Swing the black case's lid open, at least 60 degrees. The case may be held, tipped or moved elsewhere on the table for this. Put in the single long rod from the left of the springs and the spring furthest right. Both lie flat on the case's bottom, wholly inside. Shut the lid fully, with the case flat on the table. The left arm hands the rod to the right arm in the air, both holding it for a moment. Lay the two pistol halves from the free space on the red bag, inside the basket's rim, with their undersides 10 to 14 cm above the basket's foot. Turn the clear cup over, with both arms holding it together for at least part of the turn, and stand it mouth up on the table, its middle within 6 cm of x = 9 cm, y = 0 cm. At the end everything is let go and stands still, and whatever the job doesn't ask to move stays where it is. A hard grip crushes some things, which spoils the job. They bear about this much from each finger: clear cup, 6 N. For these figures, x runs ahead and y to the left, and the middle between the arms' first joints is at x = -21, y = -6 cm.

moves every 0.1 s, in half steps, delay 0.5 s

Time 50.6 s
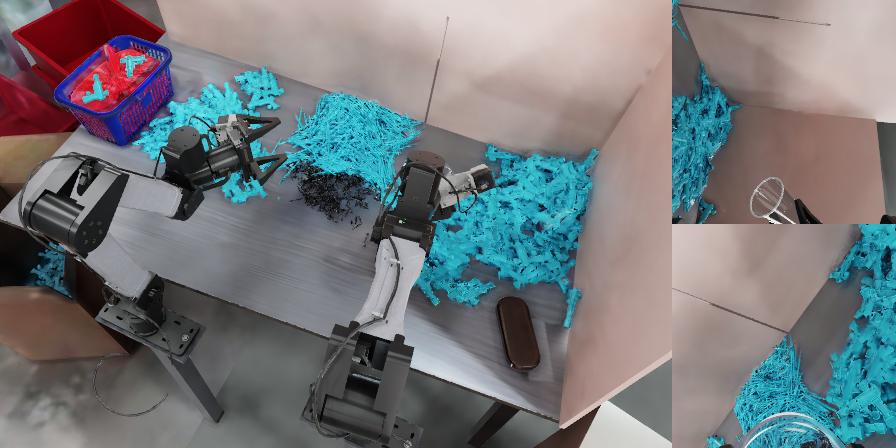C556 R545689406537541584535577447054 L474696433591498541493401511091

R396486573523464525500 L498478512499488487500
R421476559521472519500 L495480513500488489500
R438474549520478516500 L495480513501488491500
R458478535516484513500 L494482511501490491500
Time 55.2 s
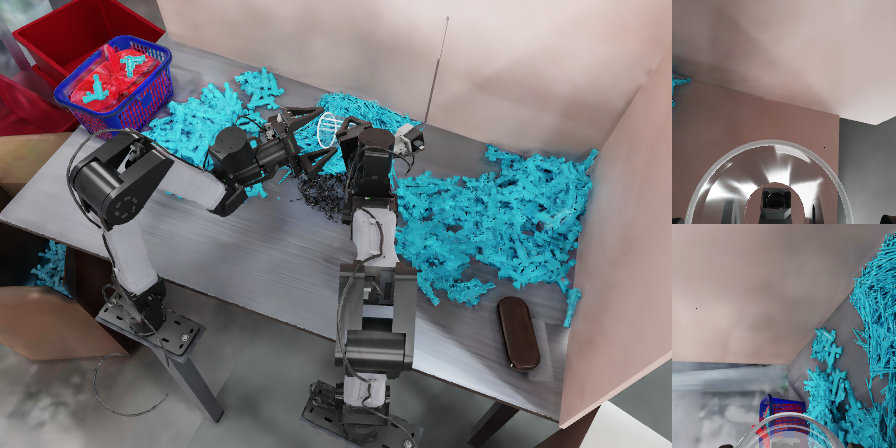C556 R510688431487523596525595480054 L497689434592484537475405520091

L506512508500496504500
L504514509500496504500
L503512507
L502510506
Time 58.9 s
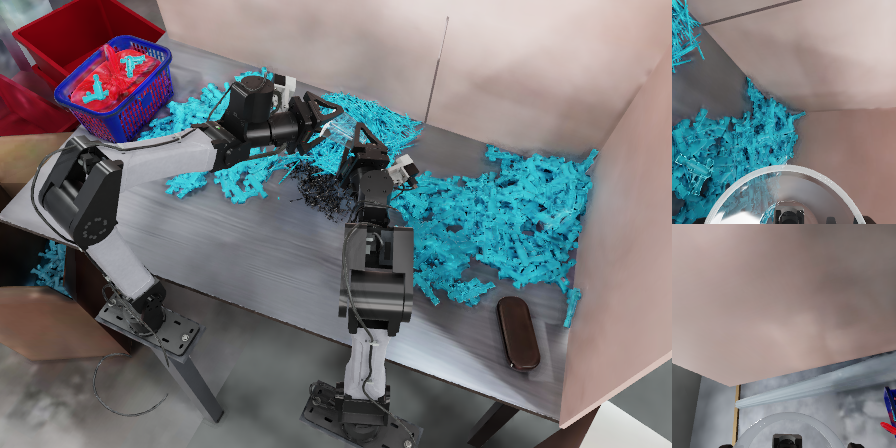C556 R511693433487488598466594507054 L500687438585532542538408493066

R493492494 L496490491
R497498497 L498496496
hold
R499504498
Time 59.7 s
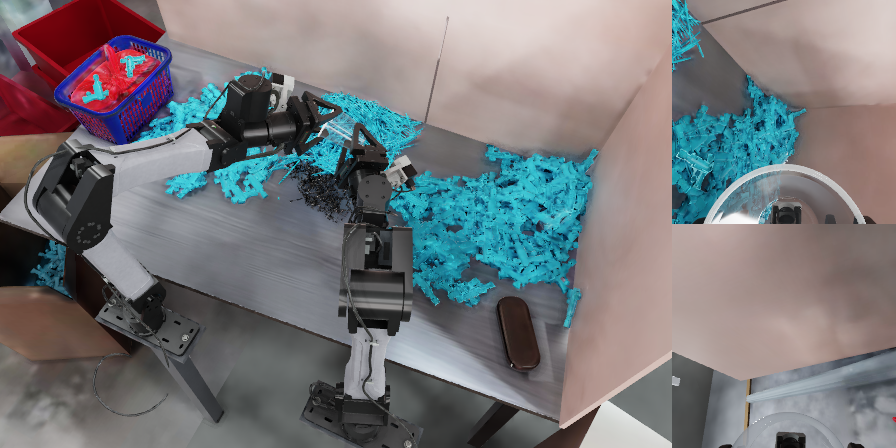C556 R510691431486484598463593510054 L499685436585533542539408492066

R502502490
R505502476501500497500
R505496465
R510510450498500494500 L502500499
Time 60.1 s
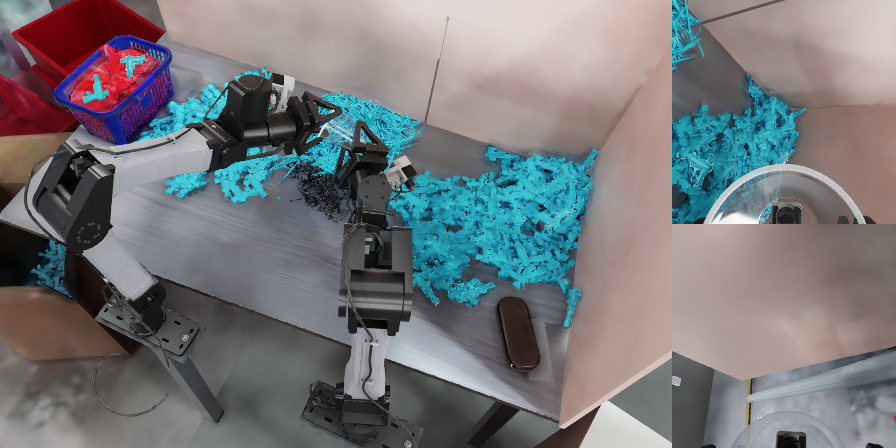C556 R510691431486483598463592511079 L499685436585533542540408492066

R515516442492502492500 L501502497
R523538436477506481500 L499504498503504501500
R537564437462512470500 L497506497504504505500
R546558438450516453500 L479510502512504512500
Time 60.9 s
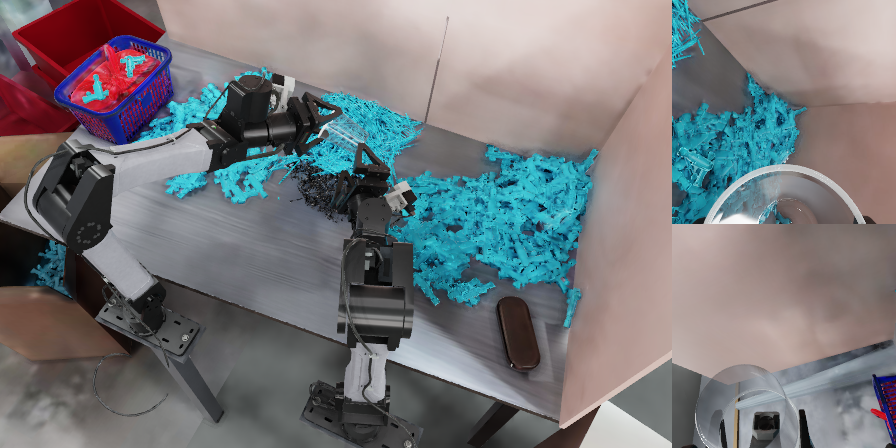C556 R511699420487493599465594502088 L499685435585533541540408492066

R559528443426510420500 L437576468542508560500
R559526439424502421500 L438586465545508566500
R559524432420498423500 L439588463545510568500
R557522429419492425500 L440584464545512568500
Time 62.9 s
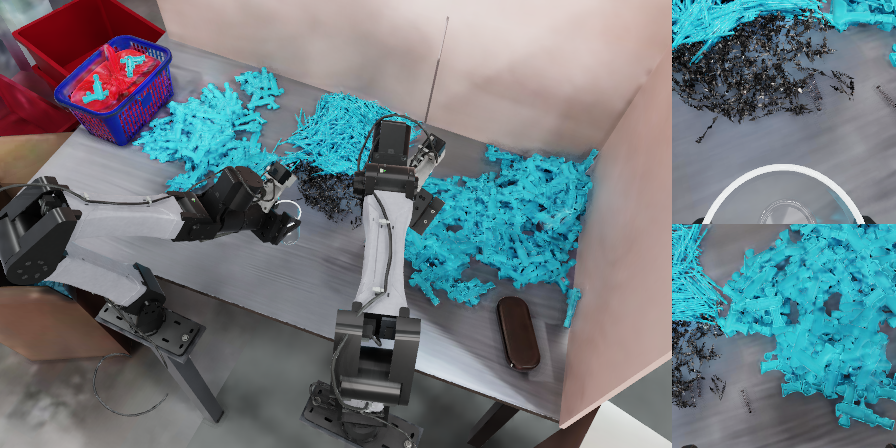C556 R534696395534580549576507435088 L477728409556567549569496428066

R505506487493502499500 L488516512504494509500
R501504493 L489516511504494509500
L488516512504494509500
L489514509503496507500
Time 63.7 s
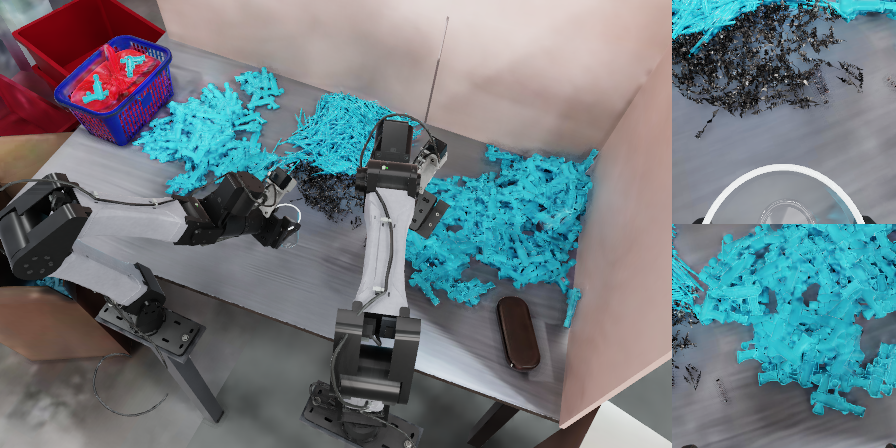C556 R536697391537583542576499435088 L476731409553568550570498428066

hold
hold
hold
hold
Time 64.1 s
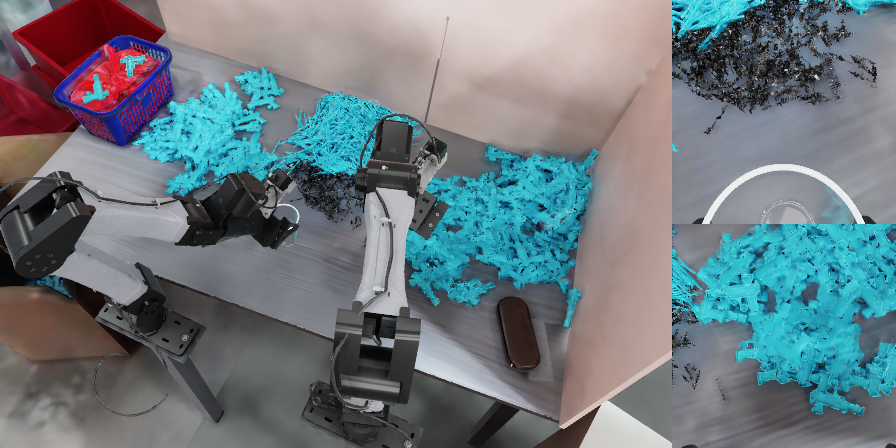C556 R536697391537583542576499435088 L475732410552568552570501429066

R507512486484480498500 L502500499500500500524
R514526470467460494500 L502500499500500500524
R542546450448444495500 L499504498498500501513
R560562436435436501500 L495506498497498503500
R577572425432430509500 L491506493496498506500
R579578419433426517500 L485504491492498508500
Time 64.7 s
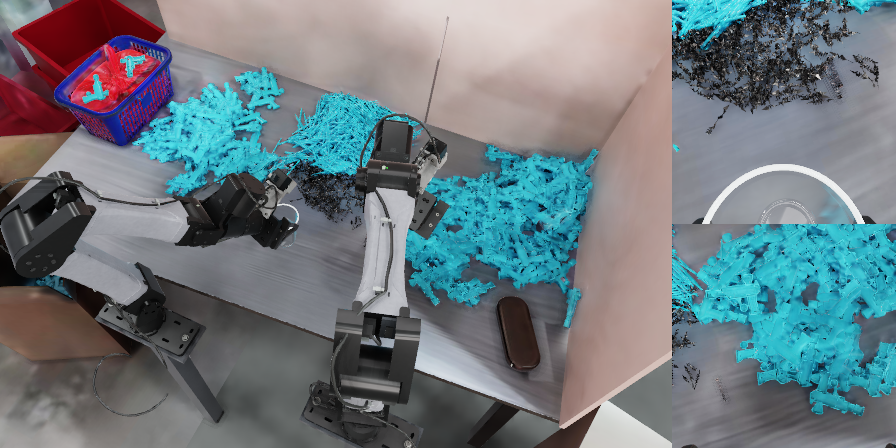C556 R537697391537583542577498436088 L475732410552568552570501429077

R578578418442424528500 L482490488493498509500
R579576419453424537500 L481472486492500508500
R589576426467434540500 L485450485493500505500
R594578435477442538500 L489432485494500502500
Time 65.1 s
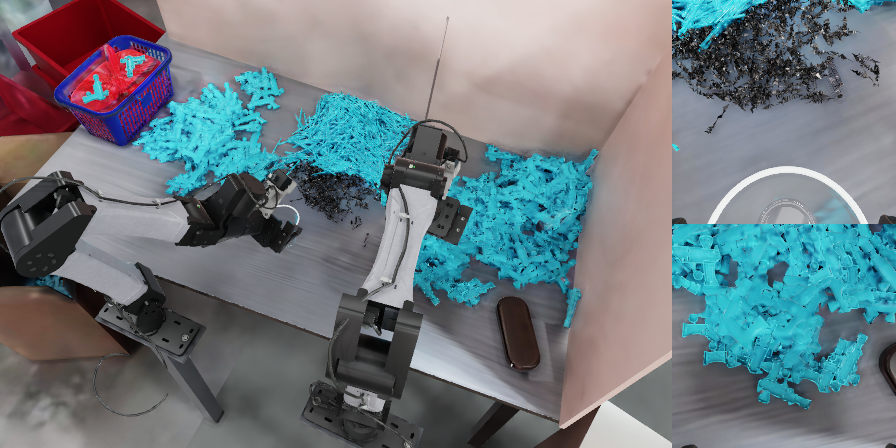C556 R548702384535589528586482451088 L475732410551568552570501429089

R581584445488456533500 L484428487490500506500
R566590451493468531500 L475432487483498511500
R533578469498478527500 L453440507473488518480
R516562487503484518500 L435450525464478524480
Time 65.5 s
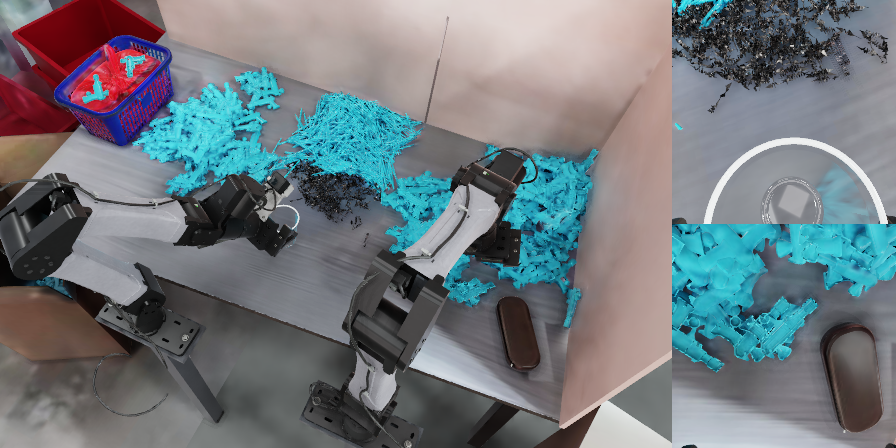C556 R569714370521597507596481480088 L472733408548572550570503429089

R498532505507488512500 L416464543456470529469
R488516514508490510500 L413480545447468535479
R480514510507494512500 L418488547446468531471
R480512508507496512500 L427484548452470524481
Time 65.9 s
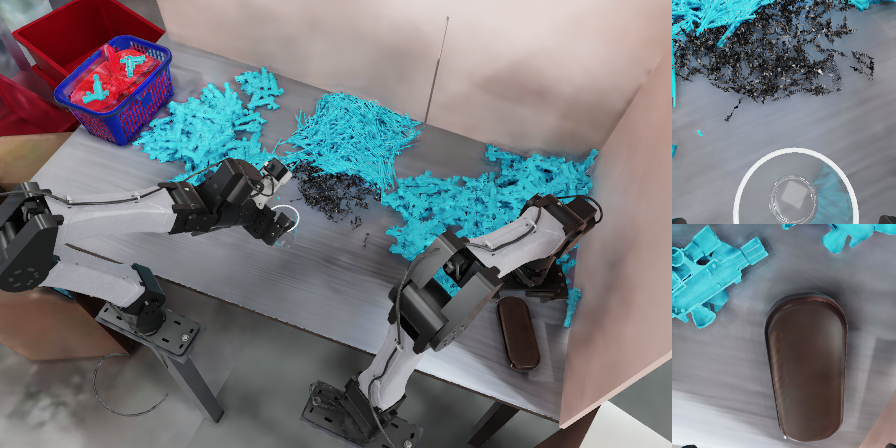C556 R587730356505600496600495495088 L471721410544575550572503431081

R480514508505496513500 L447482533461480516483
R480512508505496513500 L463484520470486510492
R481512506505498511500 L482492492476496506500
R484510502503498507500 L491496478482500503500
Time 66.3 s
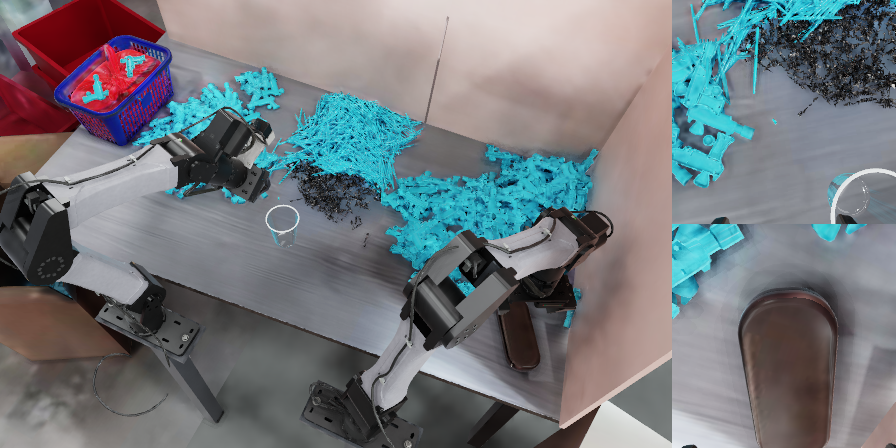C556 R589732356504600496600495498088 L460714423526585546584503446046

R487506499500500506500 L495498472485502500500
R490506496 L499494477487504499500
R491506495 L500494478488504498500
R491506493 L500492480488502498500
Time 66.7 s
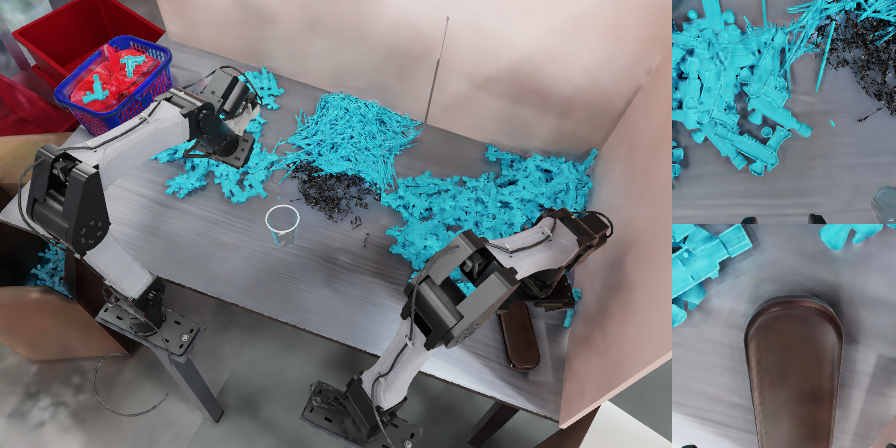C556 R588733357502600499600498500088 L452711435512592537591505459025

R492504492 L499494483490502498500
R493502494 L499496487493500499500
R497500497 L499500492
R498500496 L500500496
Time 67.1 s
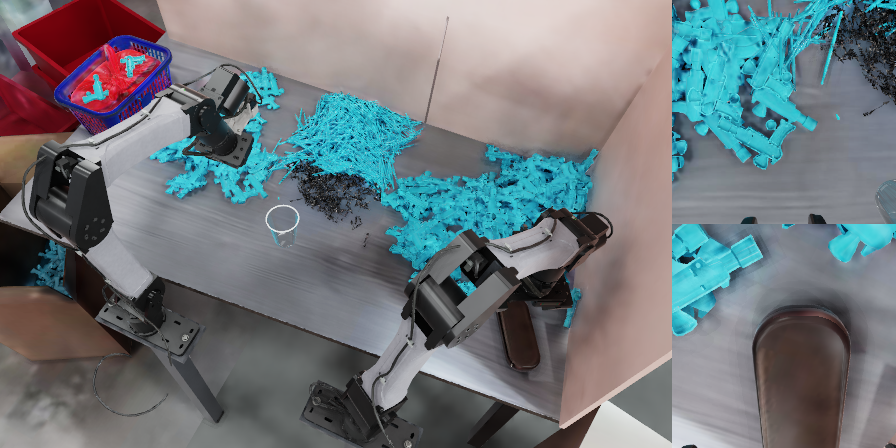C556 R587733358501600501600499500088 L452712434511593535591504459025

R497500497
R497500497
hold
hold
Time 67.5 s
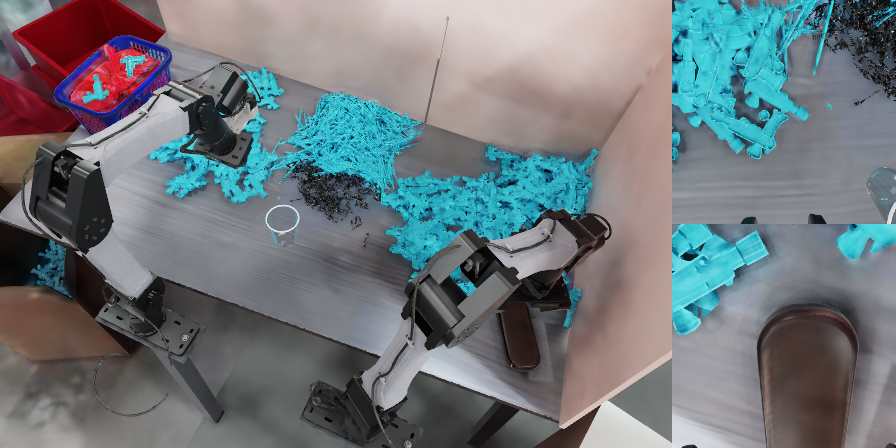C556 R587734358500600500600500500088 L452711432512594531591502458025

hold
hold
hold
R513510501500498496500
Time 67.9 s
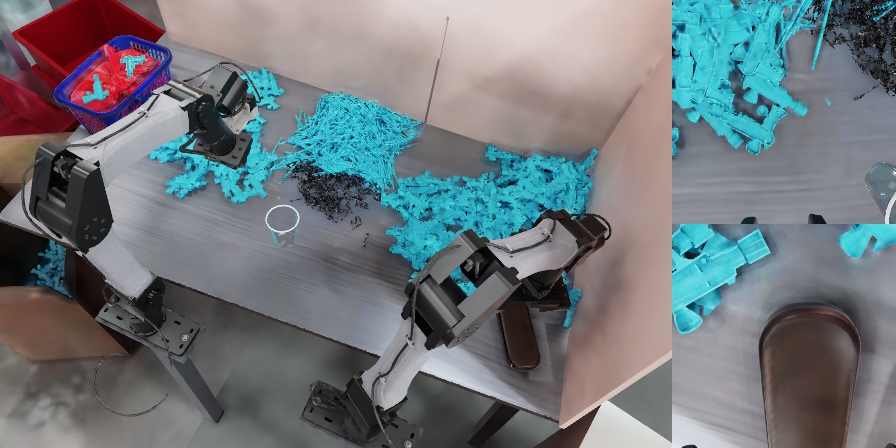C556 R587734358499600500600501500088 L452711431512595530591502458025

R525520503503496492500
R532538498503498492500
R540554497504498490500
R537562500504498490500
R530562505504498490500
R525556509504496490500
R521548509505496491500
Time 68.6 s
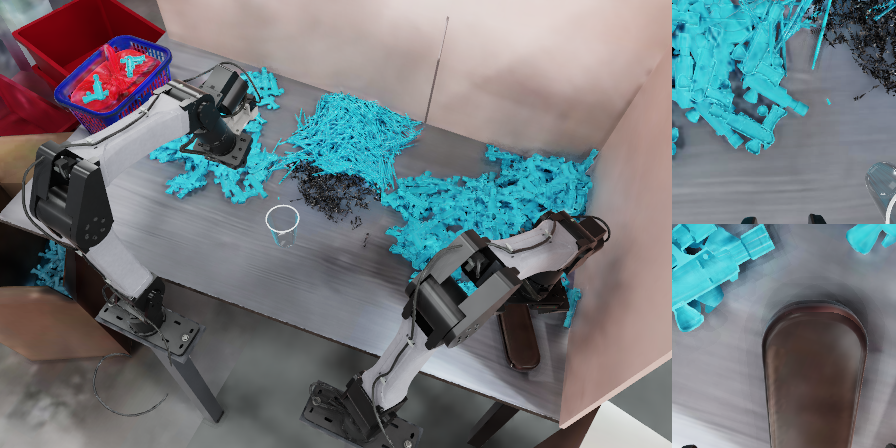C556 R586736357498600499600502500088 L452711431512595530591502458025

R521536509503496492500
R518528508503498492500
R521514509505498491500
R521510509505498491500
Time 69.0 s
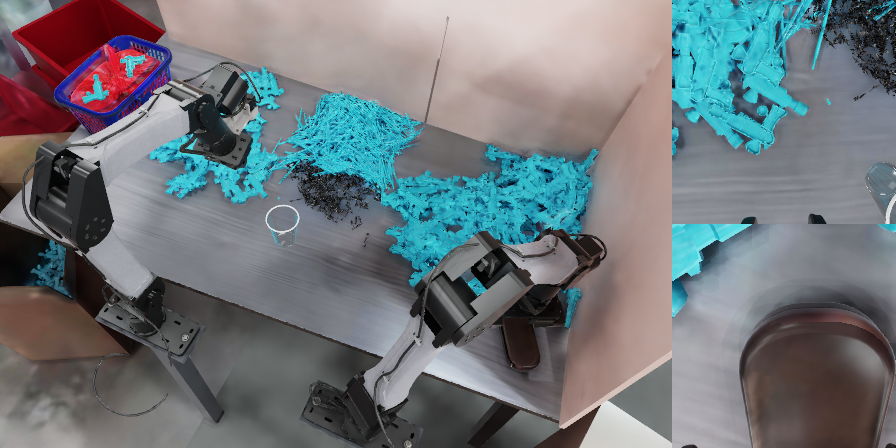C556 R587747354496600498600504499088 L452711431512595530591502458025

R519510509505498491500
R519510509505498491500
R519510509505498491500
R519510509503498492500
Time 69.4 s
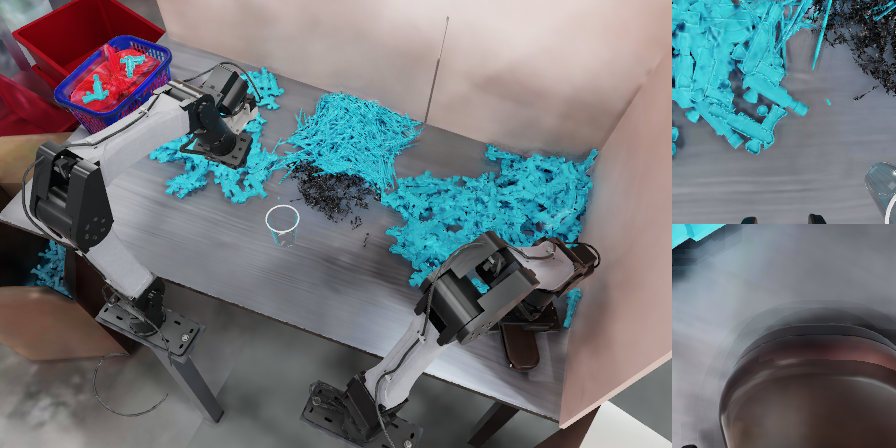C556 R586751354495600497600505499088 L452711431512595530591502458025

R518510508503498492500
R519510509505498491500
R521510509505498491500
R521510509505498491500
R521510509505498491500
R521510509505498491500
R519510509505498491500
R519510509505498491468
R519510509505498491468
R514510507504498494484
R511508506502498495492
R510508504503498497492
R510508504503498497492
R509508505
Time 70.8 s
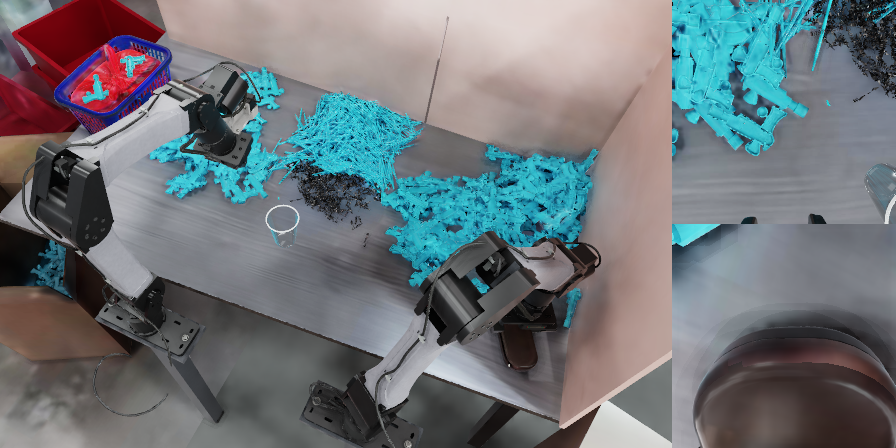C556 R587751354497600498600503499065 L452711432512594530591502458025

R509508507
R509508505
R510508504
R509508505
R509508507
R509508505
R509508505
R509508505
R509508505
R509508505
R489490500499504503490
R470470495494512507490
R451432507497522503490
R436396518499532498490
R410380533502542495490
R398374547506548489490
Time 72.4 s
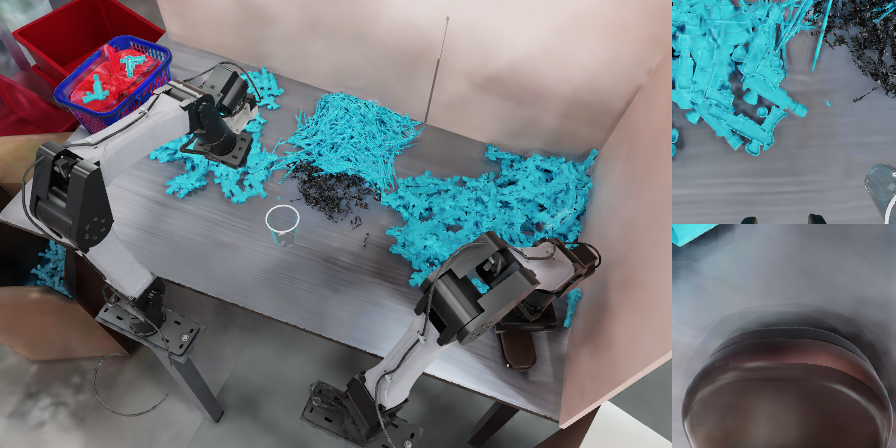C556 R587751354497600498600503499065 L452711432512594530591502458025

R371410543504556494490
R350446536500562500490
R340470532499566503490
R343474533500568500490
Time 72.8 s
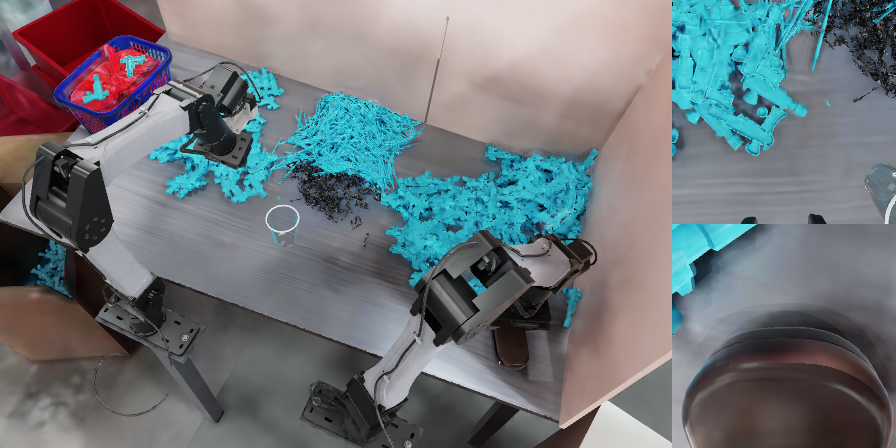C556 R583747356496600497600504491065 L452711432512594530591502458025

R350472536503570497490
R355470541505572496490
R359472552511566495490
R362476559516560496490
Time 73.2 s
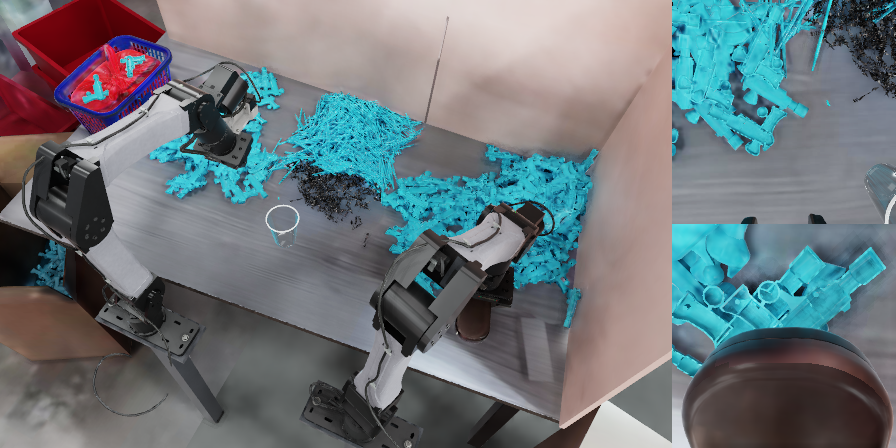C556 R560738365499600498595501469065 L452711432512594530591502458025

R367494560517546495490
R372510562518536497490
R394532548514524498490
R414552533509516501490
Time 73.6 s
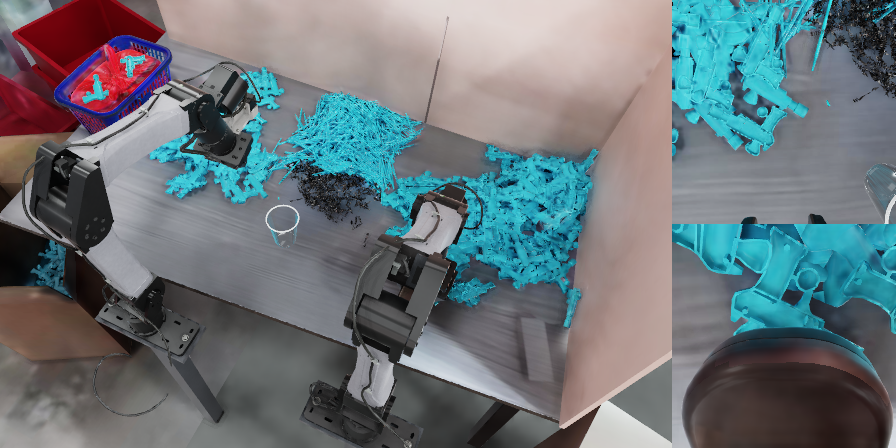C556 R538738370498600496587499450065 L452711432512594530591502458025

R450552516503514501490
R472540512502512499490
R487518516506510500490
R491506515508506499490
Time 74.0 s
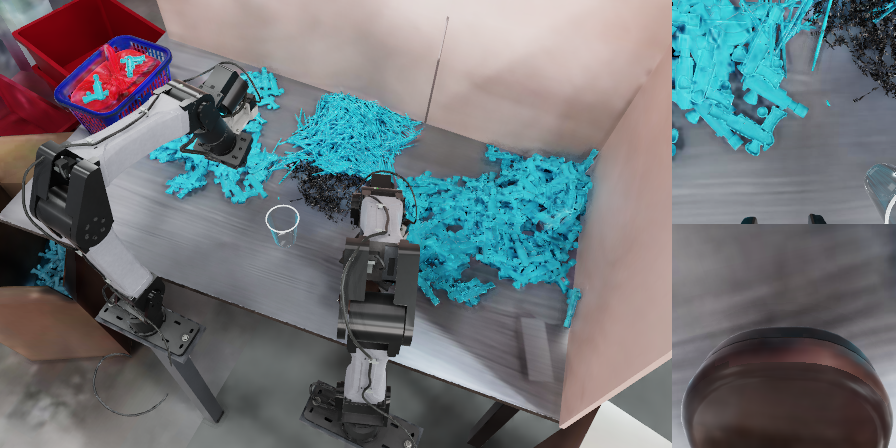C556 R513742378500600500580500439065 L452711432512594530591502458025

R491502510506504498490
R493502509506504498490
R492500508506504498490
R492500508504504498490
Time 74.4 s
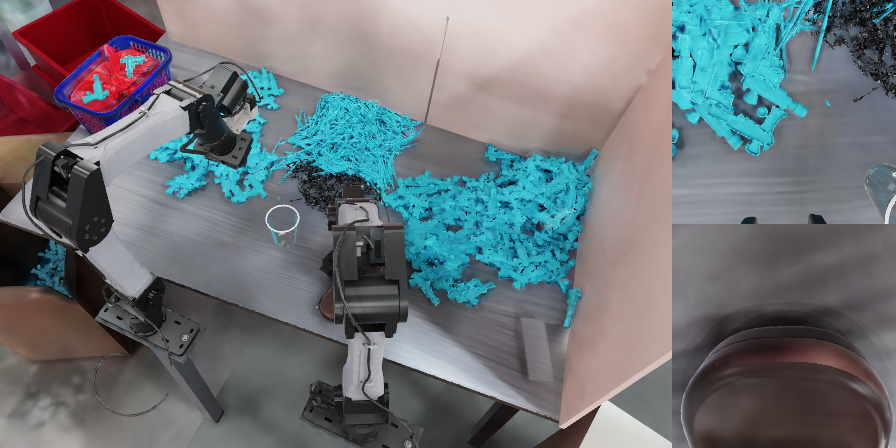C556 R508751377500600496577498437065 L452711432512594530591502458025

R492500508506504498490
R492500508506504498490
R492500508506504498490
R492500508504504498490
R492500506504504498518
R493500503504504498518
R491494504504504498512
R491488499502504499500
R485482495
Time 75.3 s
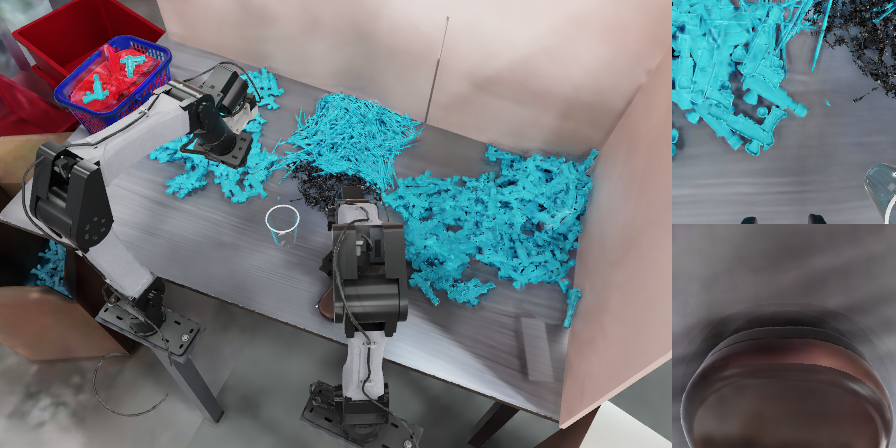C556 R508751378500600497577498436065 L452711432512594530591502458025

R482476492
R480474489504500498500
R481472486
R486472488
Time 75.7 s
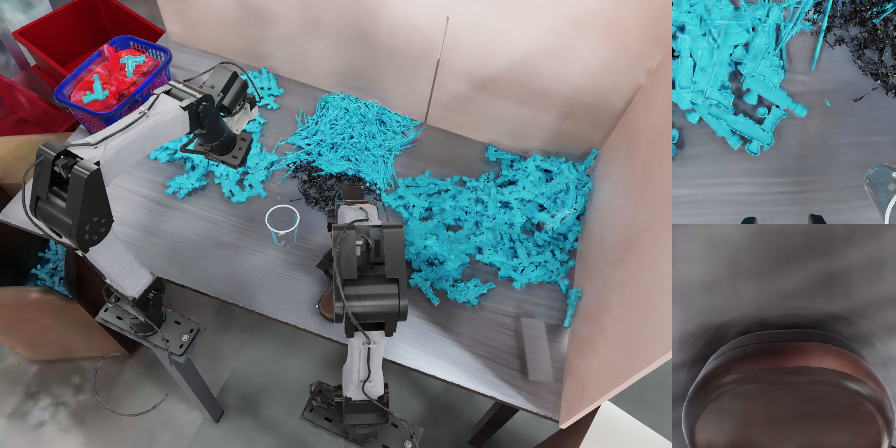C556 R508751378500600498576499435081 L452711432512594530591502458025

R493472494
R497472497
R497472499
R497472499
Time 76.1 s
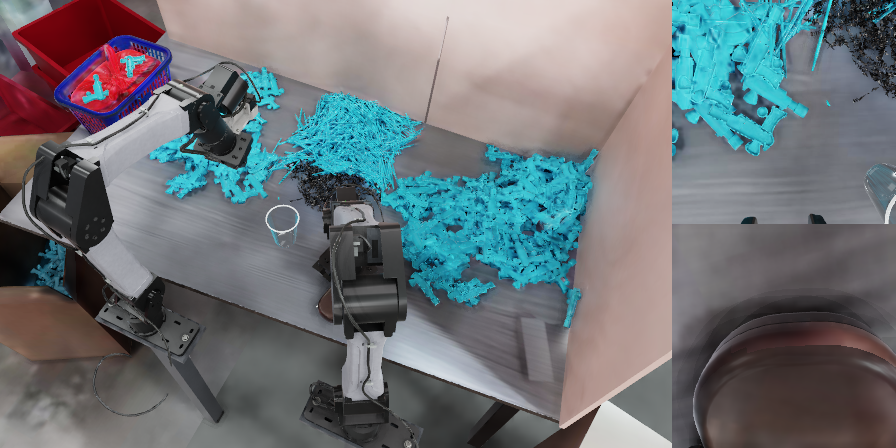C556 R506751377500600498576498435081 L452711432512594530591502458025

R497472499
R498476496
R498484496
R498492496
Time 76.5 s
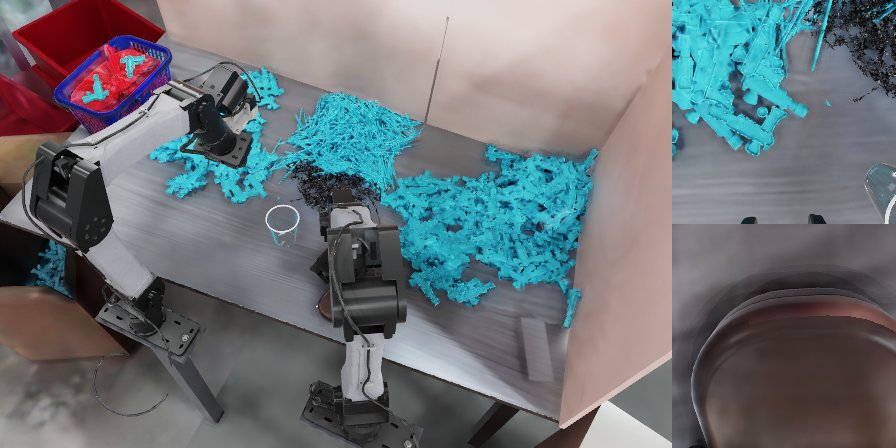C556 R505751376500600498576498435081 L452711432512594530591502458025

hold
R501498502
R500498506
R501498508
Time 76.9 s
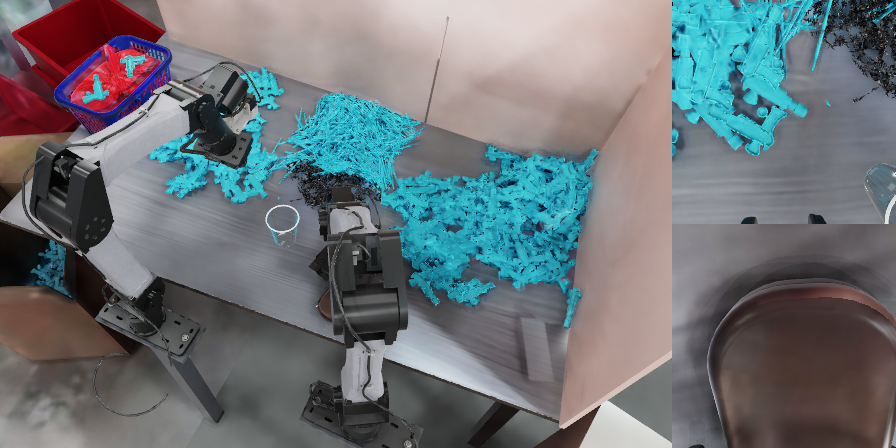C556 R505749376500600500576500435081 L452711432512594530591502458025

R500498506
R500498506
R500498506
R500498506
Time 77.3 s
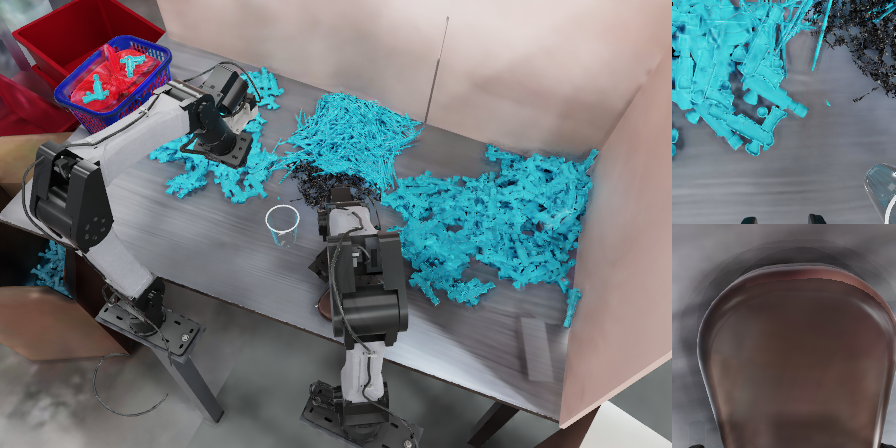C556 R504748375500600499576499434081 L452711432512594530591502458025

R500498506
R500498504
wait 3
R504500498
R507500497500498500500
R510500494
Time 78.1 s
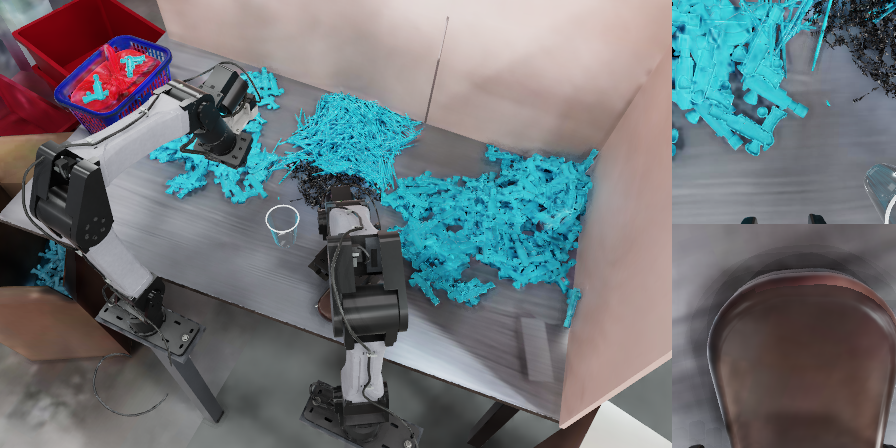C556 R504748376500600499576500434081 L452711432512594530591502458025

R513500490
R511500491
R511502489
R511506489
R510506487
R510506487
R510506487
R508506488
R504506490
R501504493
hold
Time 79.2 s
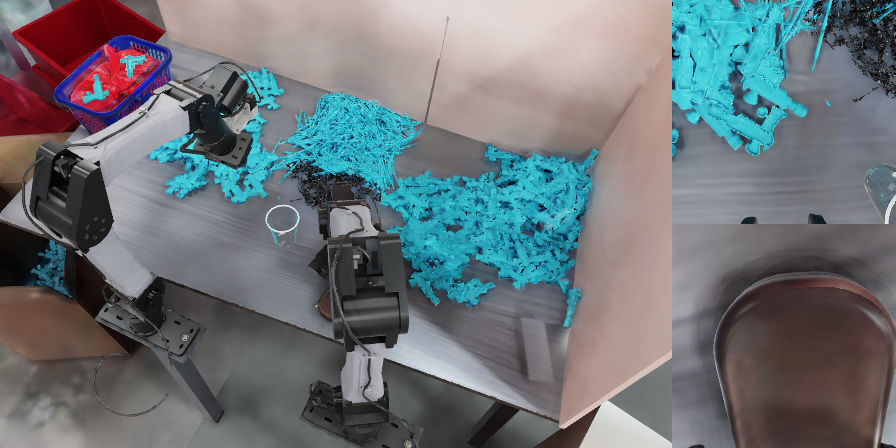C556 R505747376500600500576500435081 L452711432512594530591502458025

hold
hold
hold
R496500506502500504477
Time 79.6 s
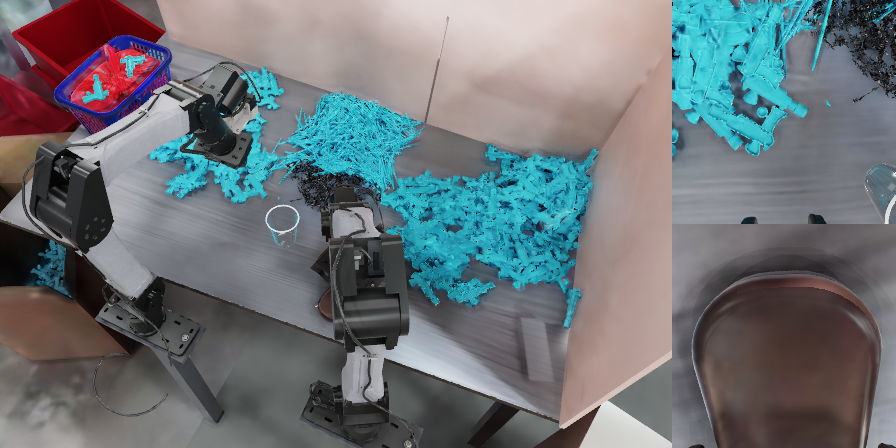C556 R506748375500600499576499435081 L452711432512594530591502458025

R490500508505498507477
R489496509510496513488
R488490512514496518494
R488484512520496526494
R485482515524496531494
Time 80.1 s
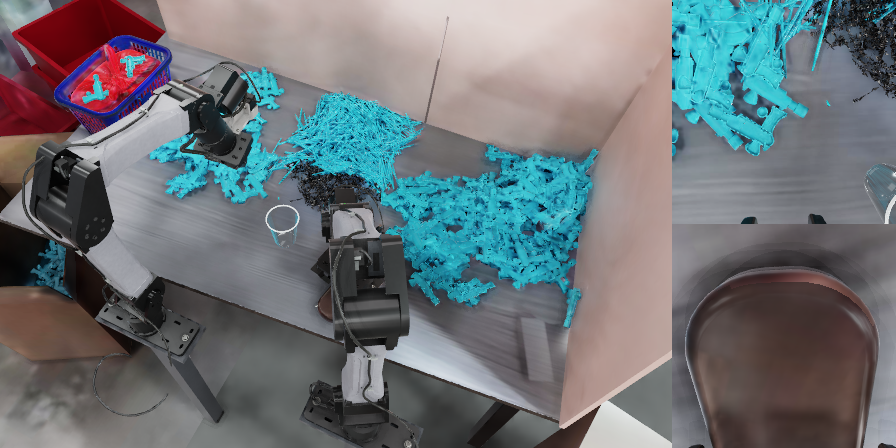C556 R506748374500600499576499436076 L452711432512594530591502458025

R484478518530494535504
R481476521532492536500
R481474521536492539500
R481474521537490543500
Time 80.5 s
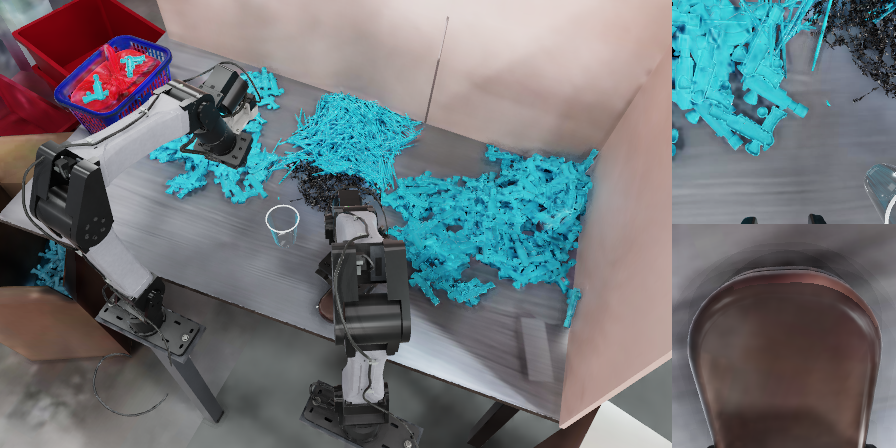C556 R506747374496600502577504436065 L452711432512594530591502458025

R481474521540490544500
R481474523543488545500
R481472523544488544500
R483468522547488545500
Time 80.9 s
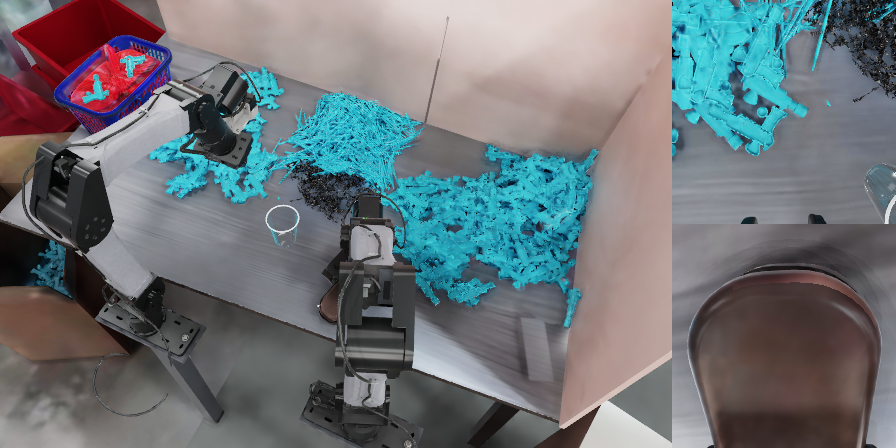C556 R507744373480597514574524437065 L452711432512594530591502458025

R485466521549488545500
R487464521550488547500
R489466520551488544500
R490466517551490544500
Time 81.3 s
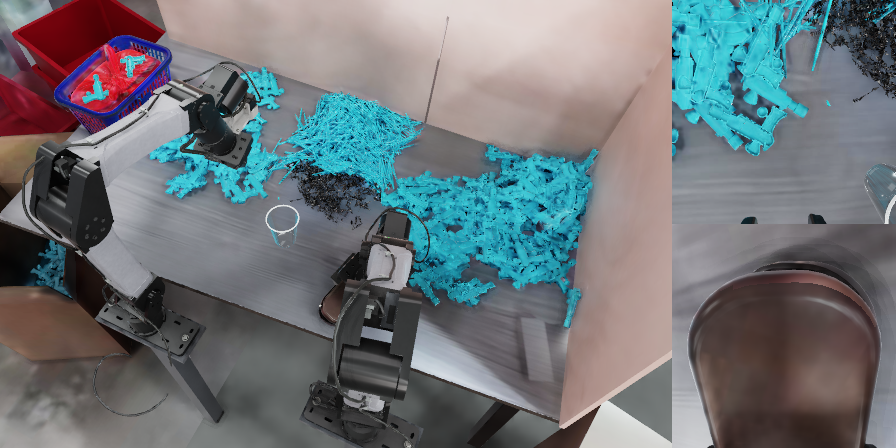C556 R507743371463589527567546441065 L452711432512594530591502458025

R490472513548490543500
R491476510545490542500
R493478509545490540500
R492480508542492539500
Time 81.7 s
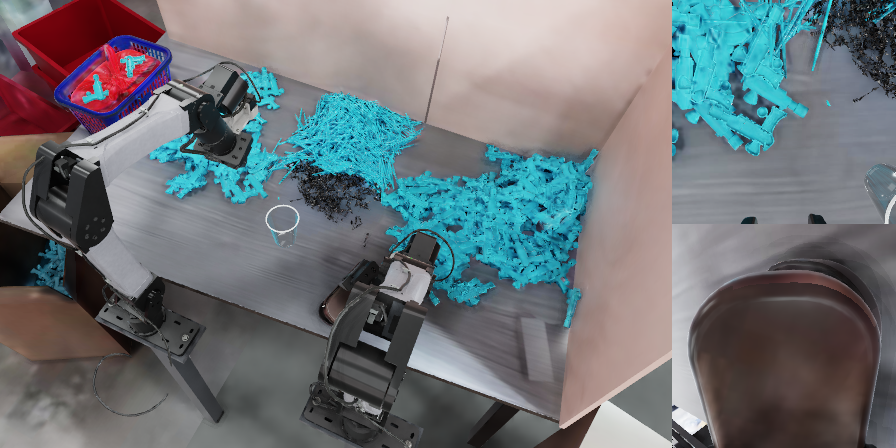C556 R508742371449577539557564449065 L452711432512594530591502458025

R494482507540494538500
R493482505536496535500
R498488505528500532500
R503496507520502528500
